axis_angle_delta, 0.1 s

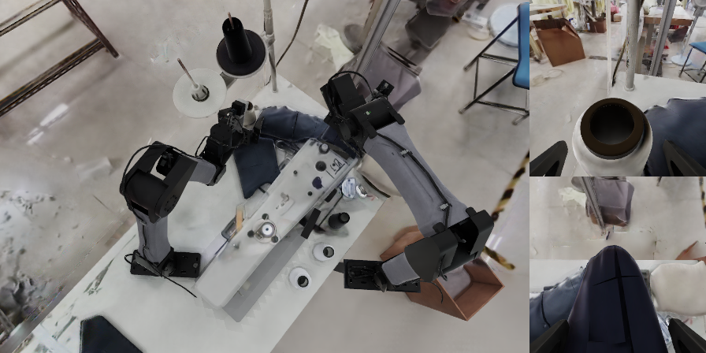R 376 -196 194, 44 -30 -85, -60 -80 -3, 91. L 465 100 53, 88 -38 -29, -39 -92 0, 92. Camera 48 5 890, 25 4 -97, 5 -100 -2

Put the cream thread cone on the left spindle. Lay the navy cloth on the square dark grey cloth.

right position: -0.4 0.3 -1.3; rotation: -0.06 0.98 0.17 3.0; gripper: 9.2
left position: 0.4 -0.3 -0.1; rotation: -0.11 -0.01 -0.99 0.6; gripper: 9.2
